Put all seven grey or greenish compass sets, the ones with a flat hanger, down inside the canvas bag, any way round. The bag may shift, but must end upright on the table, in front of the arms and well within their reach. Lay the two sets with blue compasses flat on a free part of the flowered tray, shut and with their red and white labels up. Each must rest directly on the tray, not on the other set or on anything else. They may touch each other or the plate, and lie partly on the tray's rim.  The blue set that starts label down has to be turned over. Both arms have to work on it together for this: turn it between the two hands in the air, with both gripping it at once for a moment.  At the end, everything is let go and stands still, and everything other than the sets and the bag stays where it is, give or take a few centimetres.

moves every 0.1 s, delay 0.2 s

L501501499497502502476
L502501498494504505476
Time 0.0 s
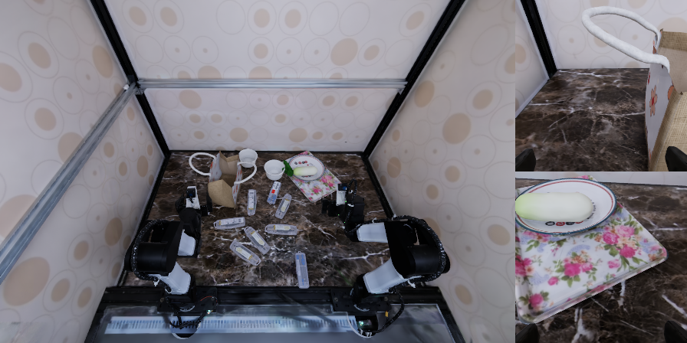C550 R589707386495549587600499506095 L437691380484515598598509515095

L505501496490507509486
L507500495487510512500
L509505494481514515500
L510509493476517517500
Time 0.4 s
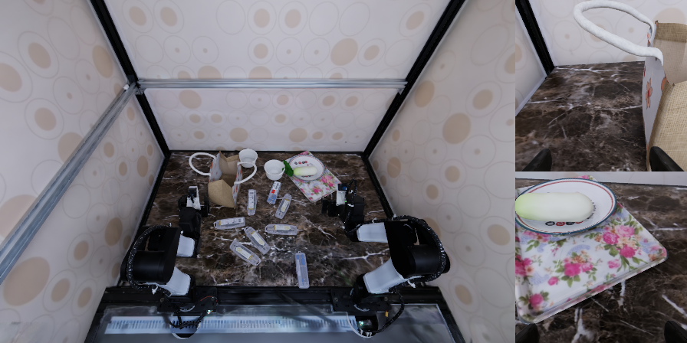C550 R589707386495549587600499506095 L438692379486519597598514511071

L512514491473521518500
L514519488470523518500
L515523484469526517500
L517522482469528515500
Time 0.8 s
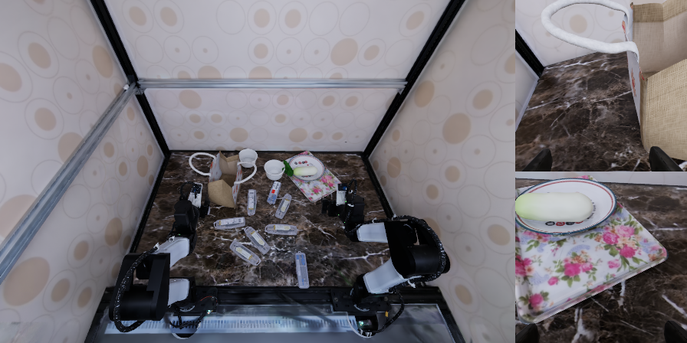C550 R589707386495549587600499506095 L440690378496534594595529494071

L518519479471531512500
L519516478472533510500
L520515477474535506500
L522517475475536502500
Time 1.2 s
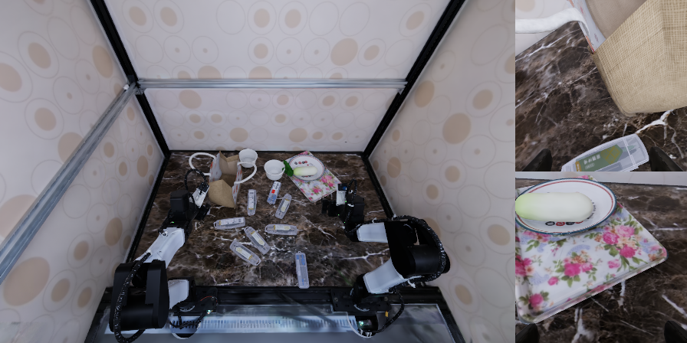C550 R589707386495549587600499506095 L444693375510559580585537462071

L523516473477537497500
L525513472479538493500
L526508472483538488500
L527505471486538484500
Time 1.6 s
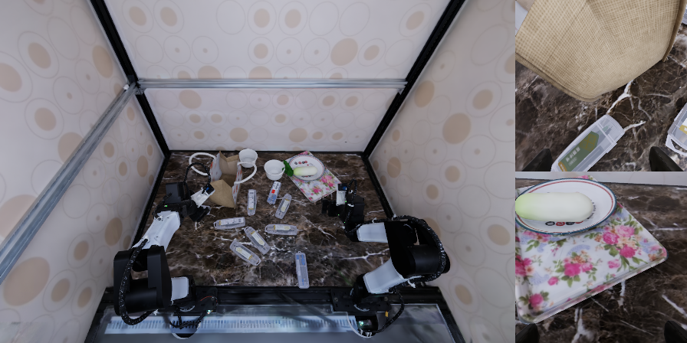C550 R589707386495549587600499506095 L447698371530576558566527430071

L528503470490536478500
L529501470493534473500
L530498471498529469500
L530495473501525466500
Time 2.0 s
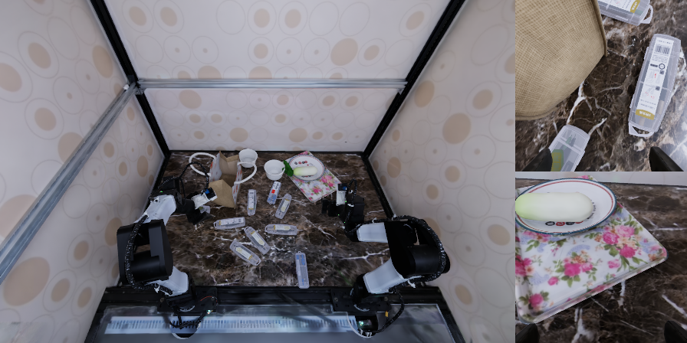C550 R589707386495549587600499506095 L452702366554578532541509409071

L526502478503518469500
L521510485505512473500
L514510491504506480500
L510509493503503486500
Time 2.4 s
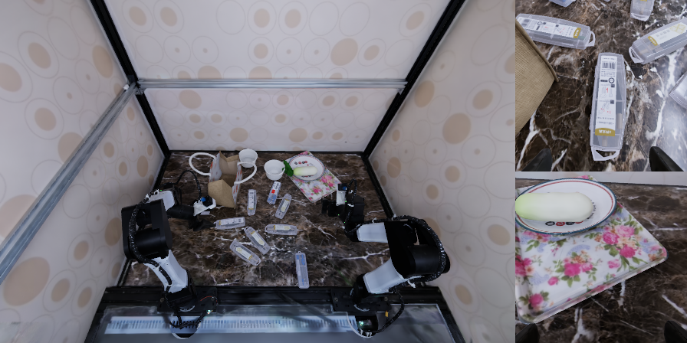C550 R589707386495549587600499506095 L459707359577562515520499402071

L506500497503501490500
L505496499502500492500
L504494498500499493500
L504495497498498493500
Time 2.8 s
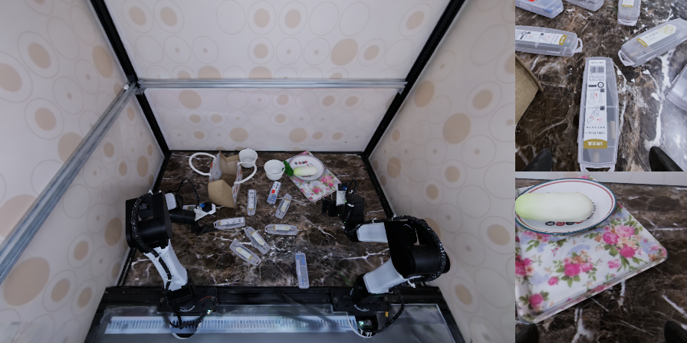C550 R589707386495549587600499506095 L461711358583554513514502401071

L504495496497498493500
L504495495497498493500
L504494495497498494500
L504494495496498494500
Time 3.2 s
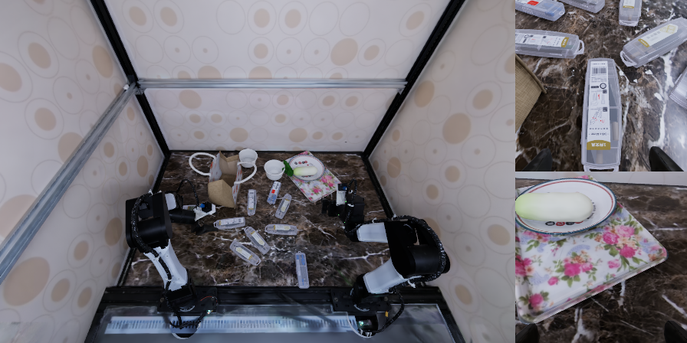C550 R589707386495549587600499506095 L461711358583553514514504401071

L503494496496498494500
L503494496496499494500
L503494496497499494500
L503494496496498494500
L503493496496498494500
L503493496496498494500
L503494496496498494500
L503494496496498494500
L503494496496498494500
L503494496496498494500
L503493496496498494500
L503494496496499494500
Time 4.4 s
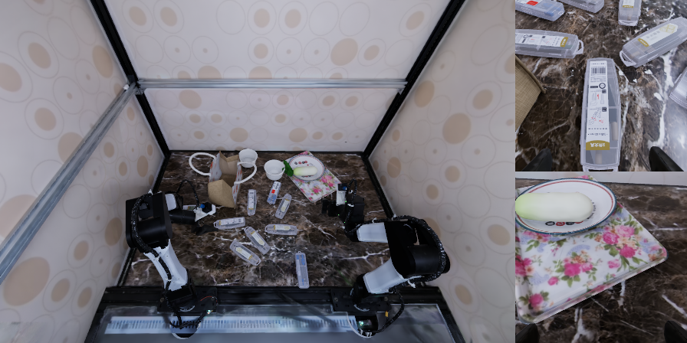C550 R589707386495549587600499506095 L461711358584553514514504401071

L503496496497499495500
L503497497497499496500
L502497498498499497500
L502498498498500497500
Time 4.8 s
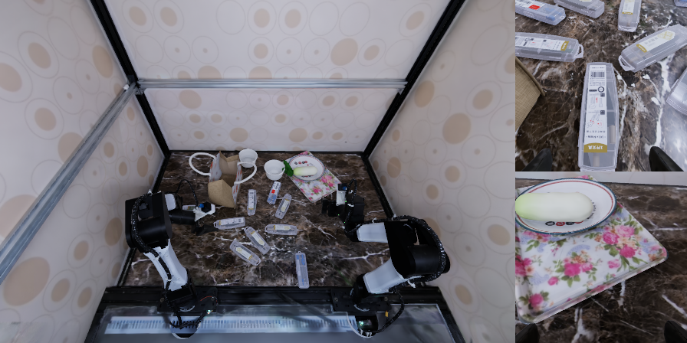C550 R589707386495549587600499506095 L461710357585551514515502401071

L502498498498500497500
L505503501498500497500
L507509504498501498500
L509515505
L508516505
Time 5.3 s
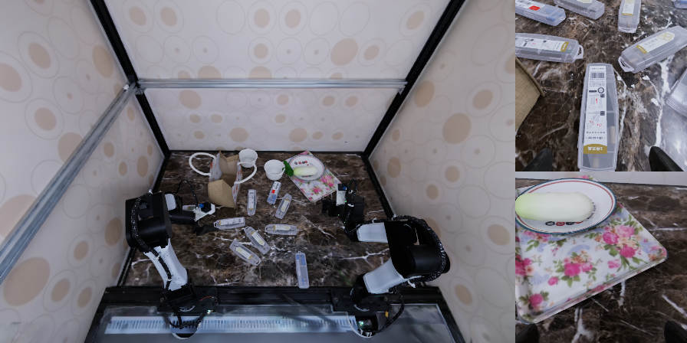C550 R589707386495549587600499506095 L461711358585550514515501401071

L509515504
L508513503
L507510502
L506508501
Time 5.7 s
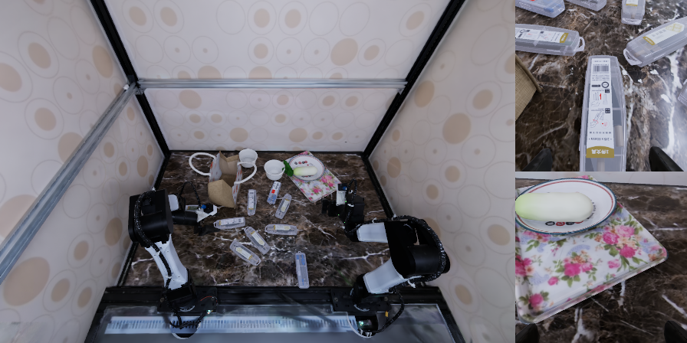C550 R589707386495549587600499506095 L462716359585551513515501401071

L506508500
L507509499
L508510499498500497500
L507506499
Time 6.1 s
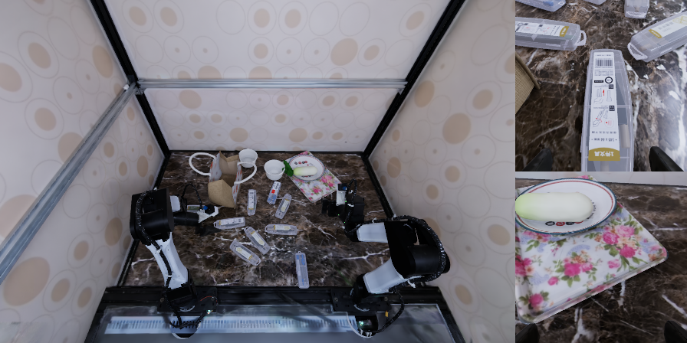C550 R589707386495549587600499506095 L463718360585551514515502401071

L505503499
L505500499
L505500498
L505500498
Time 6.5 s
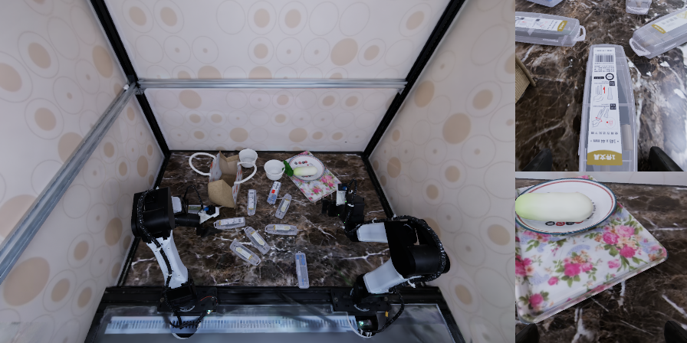C550 R589707386495549587600499506095 L464720360585551514516501401071

L505500497
L505500497
L505500497
L505500497
L505500497
L504500497
L503500498
hold
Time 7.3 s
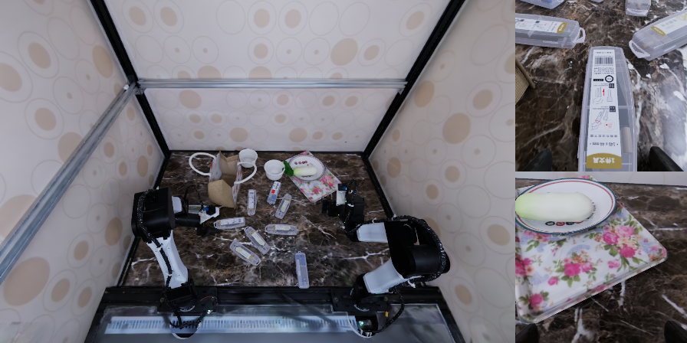C550 R589707386495549587600499506095 L464720360586549514515500401071

hold
hold
L501500499500501500460
L500500499500501500460
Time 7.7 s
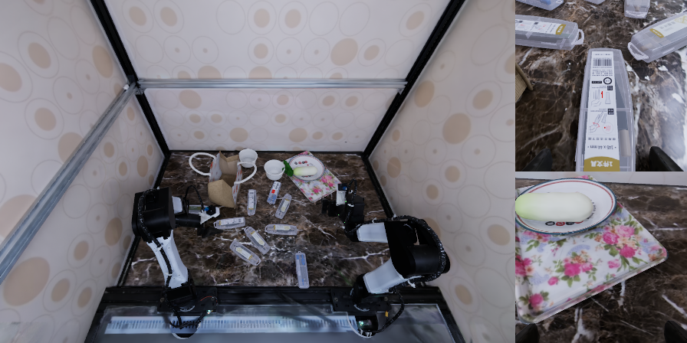C550 R589707386495549587600499506095 L465720360586549513515500401071

L500500500500500500473
L500500500500500500487
L500500500500500500488
L500500500500500500488
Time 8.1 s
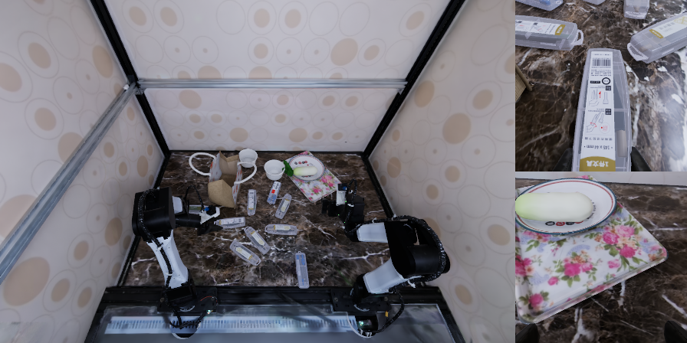C550 R589707386495549587600499506095 L465720359586549513515500401037

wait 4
L500493500
L500486500
L500470498499499501490
L500455498500497501490
L500435495498489503490
L500425491495482504490
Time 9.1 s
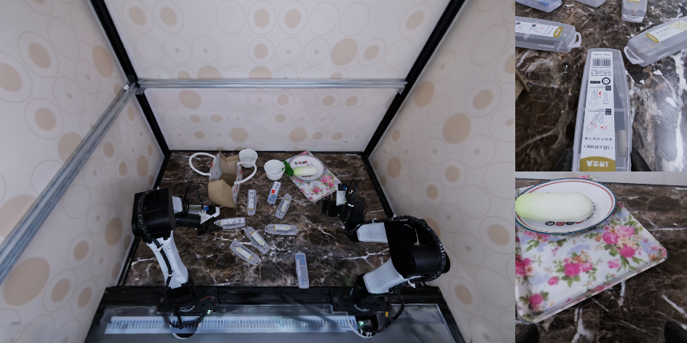C550 R589707386495549587600499506095 L465718359586549513516498401037

L501421489489475504490
L500423493484471505490
L498427503479469506490
L495429512477467508490
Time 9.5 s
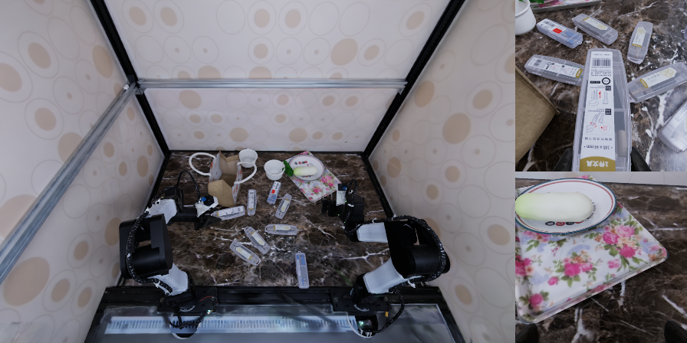C550 R589707386495549587600499506095 L466693357581551527531500405037

L491432527478465512490
L489437532479464515490
L487452539479463516490
L485466544479462517490
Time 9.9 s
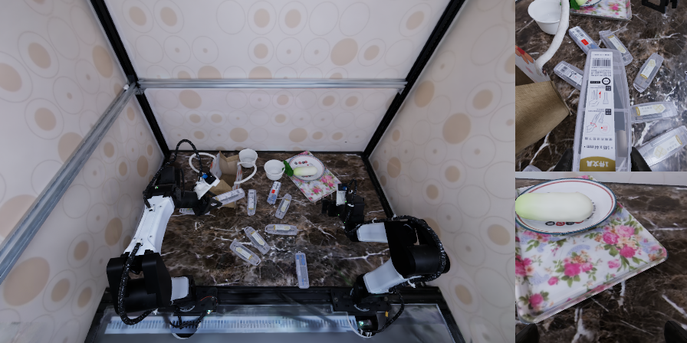C550 R589707386495549587600499506095 L467670361569563536555487418037

L483483549480460518490
L483489551484460518490
L482493553489460519490
L481494555492460519490
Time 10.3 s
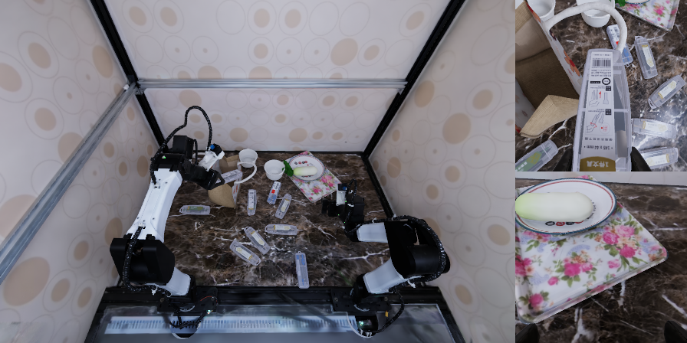C550 R589707386495549587600499506095 L468659376547579538578482441037

L481496550496464518490
L481498543499468516490
L481497529501475513490
L482492521503480511490
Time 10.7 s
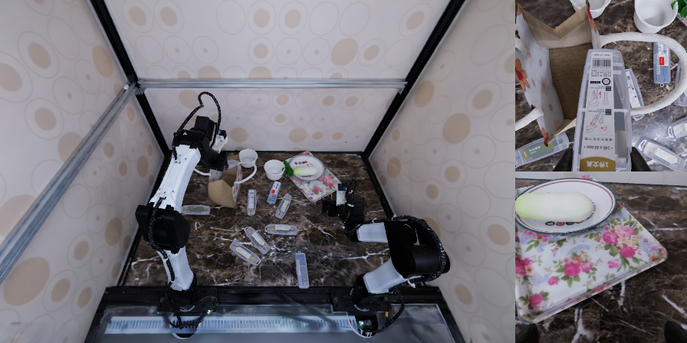C550 R589707386495549587600499506095 L468661393522590538595489469037

L484488514505486509490
L486486510506491507490
L488487508506494506490
L489487508507496505490
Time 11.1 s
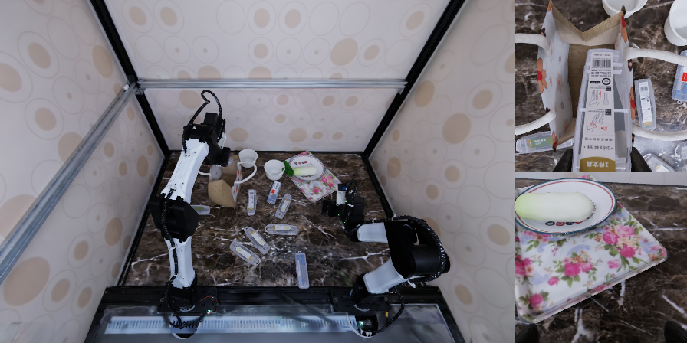C550 R589707386495549587600499506095 L467663397510593536599495485037

L490487510507496505490
L491487510507497504490
L491487510507497504490
L491487510508497504490
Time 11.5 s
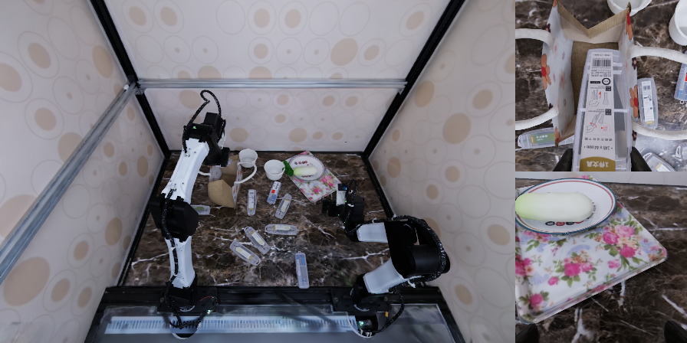C550 R589707386495549587600499506095 L466662397509593536599496486037

L491487510508497504490
L491487510508497504490
L491487510508497504490
L491487510508497504490
L491487510508497504490
L492488509507497504490
L494489507506498503490
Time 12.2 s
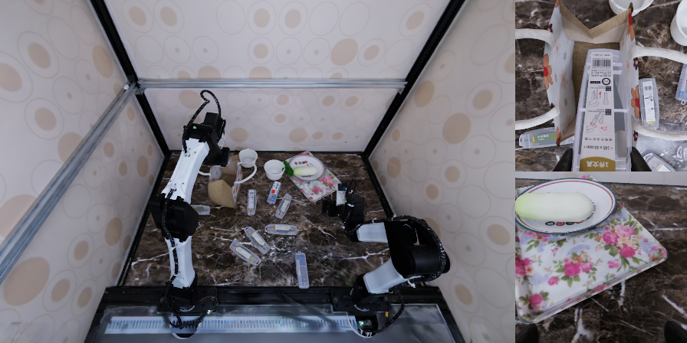C550 R589707386495549587600499506095 L465662397508593537599497487037

L496490504504499501490
L498490503504499500490
L498490502503499500490
L499490502503500500490
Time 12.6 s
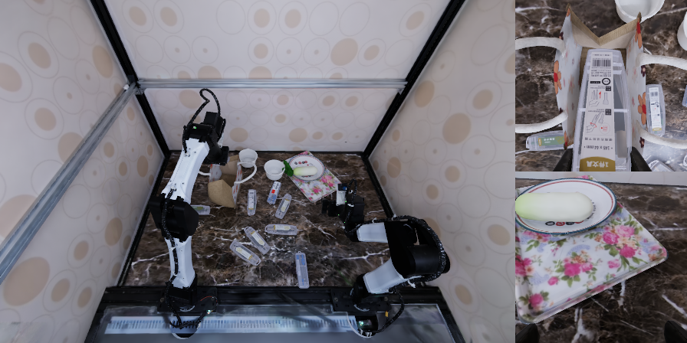C550 R589707386495549587600499506095 L464662399505592539599500488037

L498491502503500500490
L498492502
L498493501
L499493501
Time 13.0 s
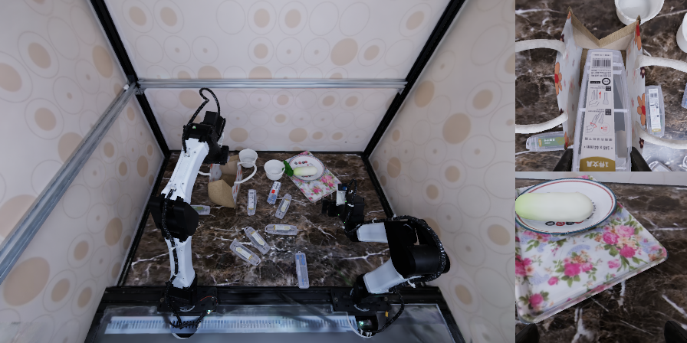C550 R589707386495549587600499506095 L464661399505592540599500489037

L499493501
L499493501
L499500502
L500507503500500501490
L502518505498500501490
L503522506497500501490
L503531508495501501490
L503536509493501501490
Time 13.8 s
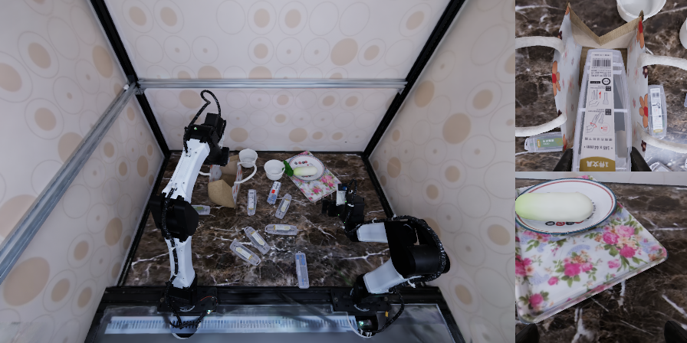C550 R589707386495549587600499506095 L464664399504592538599500489037

L503540510492501501490
L503542510492502501490
L503541508492502501490
L503539508492502501490
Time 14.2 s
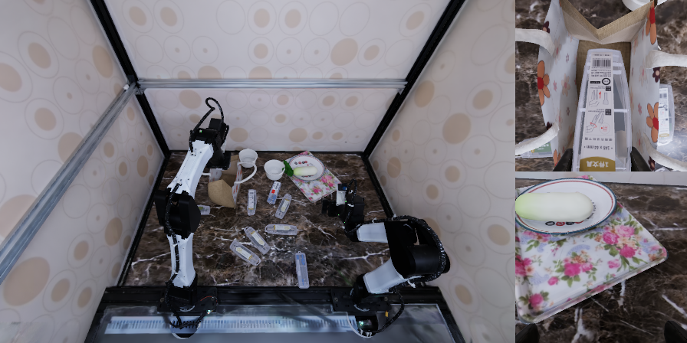C550 R589707386495549587600499506095 L465674401503595532599501489037

L502537507492502500490
L502535506492502500490
L501524504494502500490
L502519504495502500490
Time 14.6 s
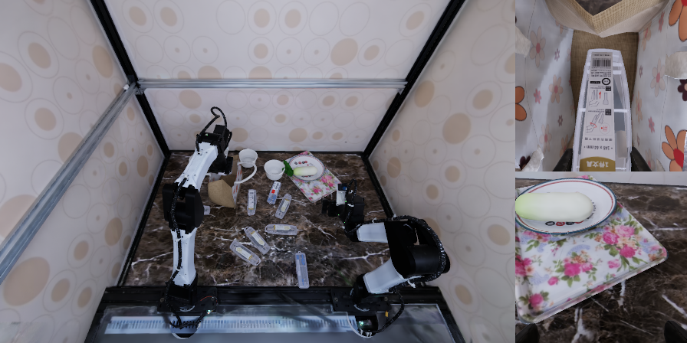C550 R589707386495549587600499506095 L465686403502597525599501488037

L502515504497502500490
L502511504497503499490
L502511503497503499490
L502512503497502499490
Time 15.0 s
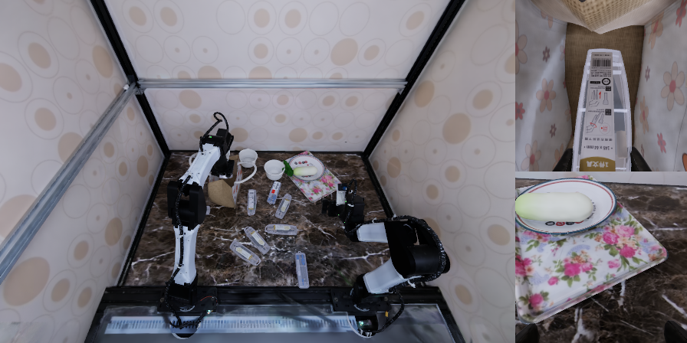C550 R589707386495549587600499506095 L466692404501598520599501488037

L502512502497502500490
L502510502497502500490
L501510502497502500490
L501510502497502500490
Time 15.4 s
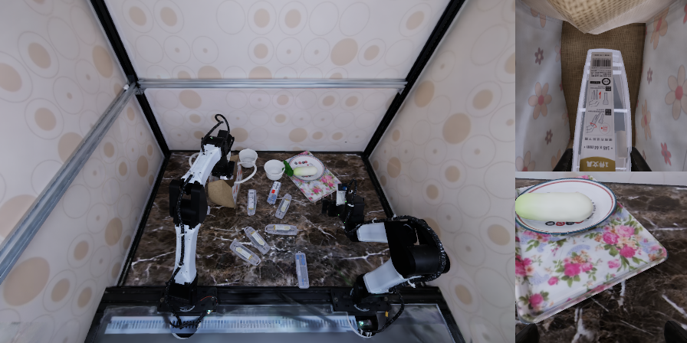C550 R589707386495549587600499506095 L466695405501598518599501487037

L500511501497502500490
L501508501497502500490
L500506501
L501504501
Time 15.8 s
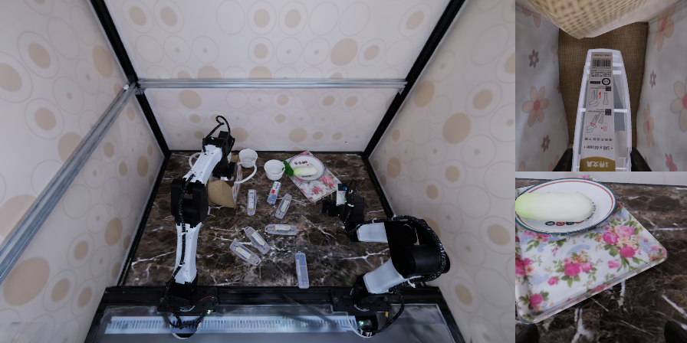C550 R589707386495549587600499506095 L466697405501599517599501487037

L500503499
L500503499
L500503498
L500503498
L500504498
L500504498
L500504498
L500504498
L500504498
L501503498
L501502498
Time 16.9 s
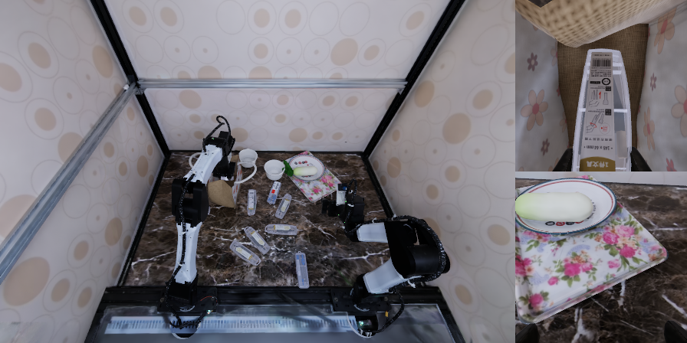C550 R589707386495549587600499506095 L466698406501599516599502486037

hold
hold
hold
hold
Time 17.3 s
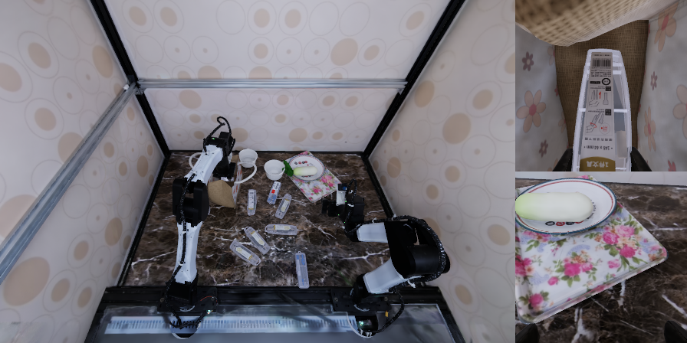C550 R589707386495549587600499506095 L466698406501599515599501485037

hold
hold
hold
hold
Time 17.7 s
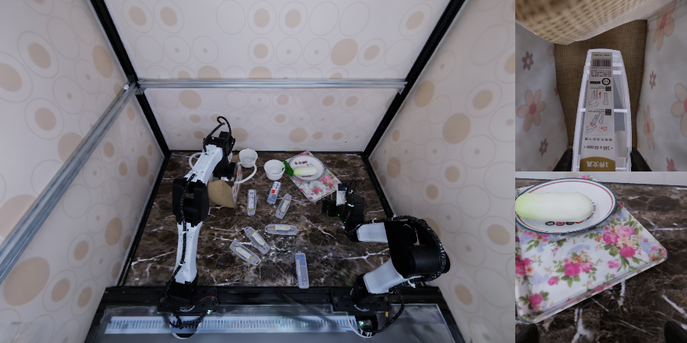C550 R589707386495549587600499506095 L466698406501599515599501485037

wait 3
L500500500500500500514
L500500500500500500513
L500500500500500500510
hold
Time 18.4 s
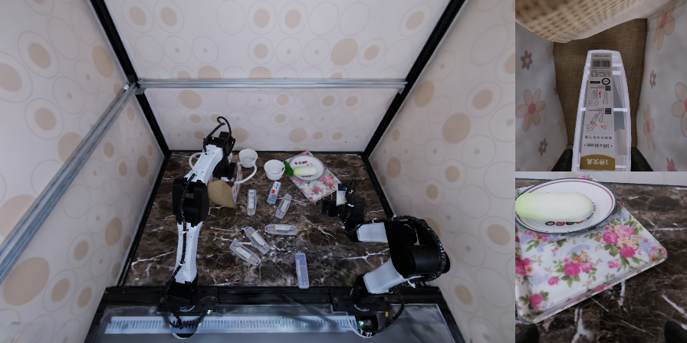C550 R589707386495549587600499506095 L466698406501599515599501485044

hold
hold
hold
hold
